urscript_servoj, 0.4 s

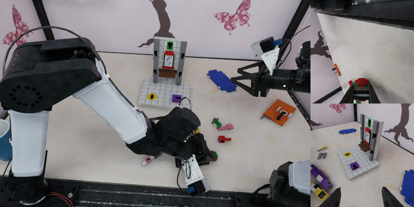R joints -15 74 43 -16 -64 -44, 319 -234 193, 52 79 -31, 84 -55 0, 59. L joints -71 111 47 27 8 102, 125 -151 29, 12 -80 -59, 3 60 -80, 22. Camera -193 5 543, 72 2 -69, 5 -100 3
servoj([-0.2683, 1.2932, 0.7498, -0.2725, -1.1230, -0.7707]) # right
rq_move(95) # right
servoj([-1.2461, 1.9315, 0.8277, 0.4759, 0.1421, 1.7834]) # left
rq_move(195) # left

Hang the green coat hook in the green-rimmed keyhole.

rq_move(94) # right
servoj([-1.2457, 1.9339, 0.8316, 0.4615, 0.1436, 1.7915]) # left
rq_move(158) # left
